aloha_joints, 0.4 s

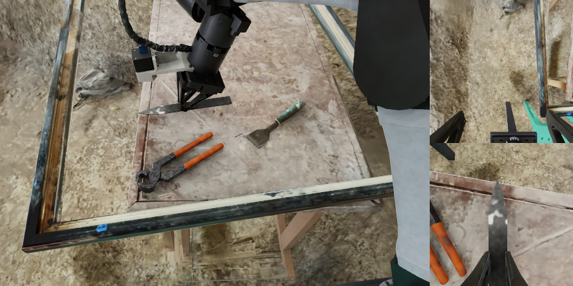R joints 29 129 105 -60 -21 -66, 374 -39 46, -8 36 -93, 99 10 -4, 19. L joints 12 78 98 -85 6 10, 274 354 294, 44 0 -90, 1 -100 1, 93. Camera -16 -19 468, 56 -13 -82, -13 -99 6
[0.216, 1.357, 1.707, -1.480, 0.100, 0.182, 1.00, 0.498, 2.244, 1.827, -1.040, -0.362, -1.144, 0.20]

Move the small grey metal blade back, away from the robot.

[0.216, 1.357, 1.707, -1.480, 0.100, 0.182, 1.00, 0.492, 2.223, 1.844, -1.058, -0.356, -1.162, 0.06]
